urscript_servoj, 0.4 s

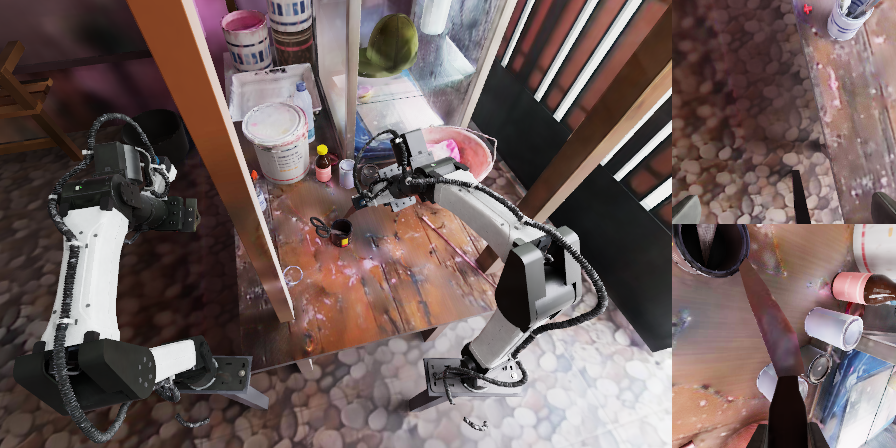R joints 24 97 83 -39 -6 -93, 402 -107 181, 49 34 -80, 71 38 60, 21. L joints 13 71 78 -70 5 12, 275 358 241, 47 2 -88, 1 -100 -2, 93. Camera -129 -5 826, 56 1 -83, 1 -100 -1
servoj([0.4256, 1.6968, 1.4438, -0.6760, -0.1103, -1.6213]) # right
rq_move(199) # right
servoj([0.2293, 1.2334, 1.3560, -1.2139, 0.0840, 0.2008]) # left
rq_move(3) # left

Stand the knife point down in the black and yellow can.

servoj([0.4581, 1.7108, 1.3212, -0.5255, -0.0937, -1.6077]) # right
rq_move(227) # right
rq_move(0) # left
